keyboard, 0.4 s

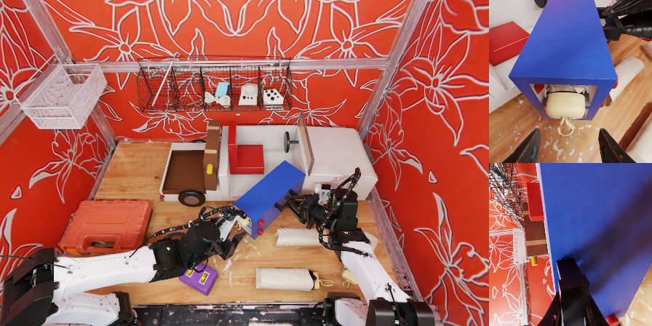R 135 695 429, -73 29 62, 20 96 -20, 21. L -35 716 346, 58 50 64, 73 2 -68, 56. Camera 874, -1 76 65, 100 1 0

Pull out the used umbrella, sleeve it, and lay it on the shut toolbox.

R> x21 L> a6 f9 w5 k1 j1 x1
